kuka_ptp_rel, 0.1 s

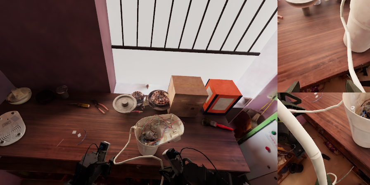R joints 74 30 48 -56 8 32, 79 -69 252, 36 70 -61, 69 -64 -34, 6. L joints -20 15 33 -55 1 0, 160 188 193, 75 -30 -60, -36 -93 1, 64. Camera -77 49 907, 69 -2 -72, 1 -100 3

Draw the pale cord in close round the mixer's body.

R: PTP_REL {A1 -2.12, A2 0.68, A3 3.56, A4 -1.26, A5 -0.90, A6 1.39}
R: GRIP(0.0)
L: PTP_REL {A1 3.67, A2 -2.40, A3 -1.69, A4 -0.17, A5 5.55, A6 4.46}
L: GRIP(64.6)
